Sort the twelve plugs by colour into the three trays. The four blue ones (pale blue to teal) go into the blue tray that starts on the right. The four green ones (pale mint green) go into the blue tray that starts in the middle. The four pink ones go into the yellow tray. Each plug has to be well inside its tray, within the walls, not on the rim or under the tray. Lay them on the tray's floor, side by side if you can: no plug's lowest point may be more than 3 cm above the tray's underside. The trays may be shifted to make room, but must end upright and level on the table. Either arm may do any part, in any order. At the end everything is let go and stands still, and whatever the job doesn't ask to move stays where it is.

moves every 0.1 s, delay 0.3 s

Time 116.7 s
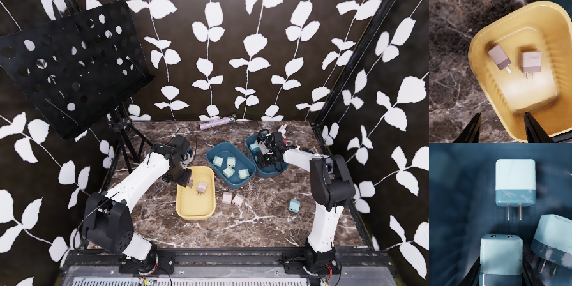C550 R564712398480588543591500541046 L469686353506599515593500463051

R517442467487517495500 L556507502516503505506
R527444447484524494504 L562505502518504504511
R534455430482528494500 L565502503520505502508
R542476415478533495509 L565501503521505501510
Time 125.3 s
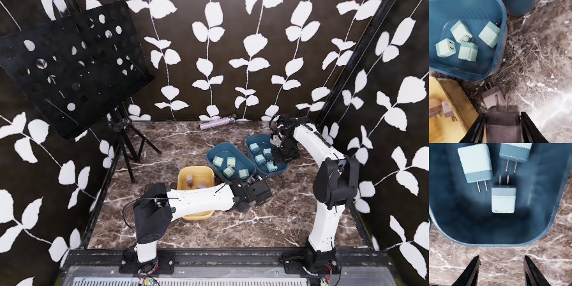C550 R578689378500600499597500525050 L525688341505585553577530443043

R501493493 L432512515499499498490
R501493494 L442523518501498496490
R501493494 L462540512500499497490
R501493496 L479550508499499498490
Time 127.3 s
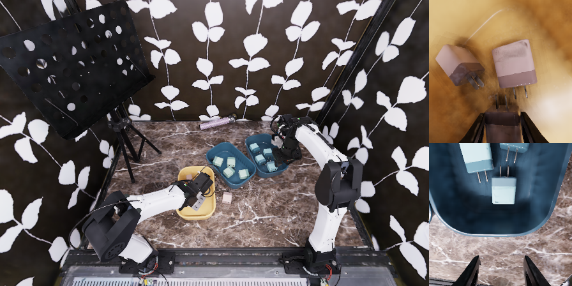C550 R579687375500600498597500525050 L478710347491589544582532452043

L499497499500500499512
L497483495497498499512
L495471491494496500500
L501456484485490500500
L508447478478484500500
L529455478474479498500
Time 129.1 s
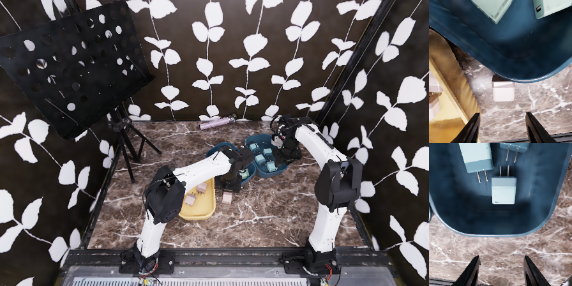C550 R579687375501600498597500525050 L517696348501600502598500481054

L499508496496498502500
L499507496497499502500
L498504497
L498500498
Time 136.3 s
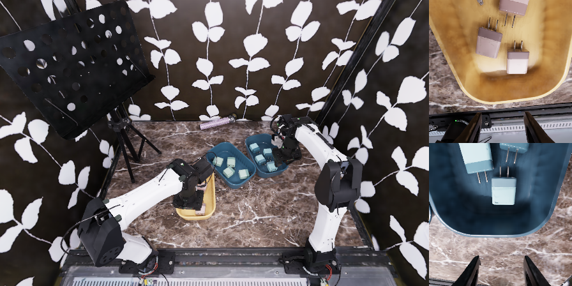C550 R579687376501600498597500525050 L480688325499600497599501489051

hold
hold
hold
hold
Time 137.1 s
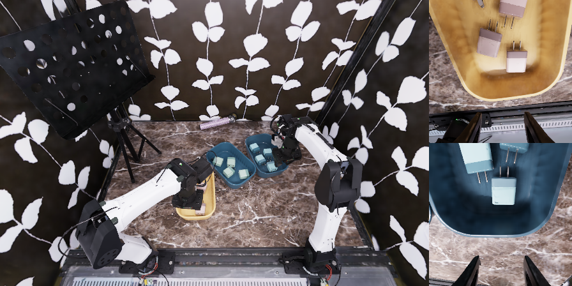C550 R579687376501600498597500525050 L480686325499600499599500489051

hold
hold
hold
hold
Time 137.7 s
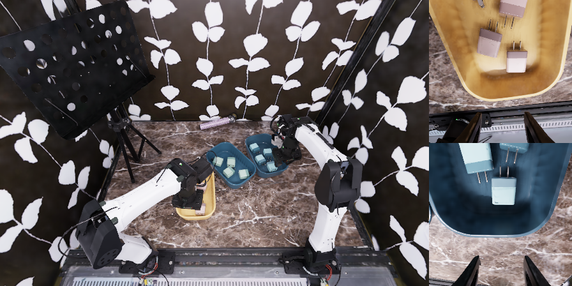C550 R579687376501600498597500525050 L480686325499600499599500489051

done
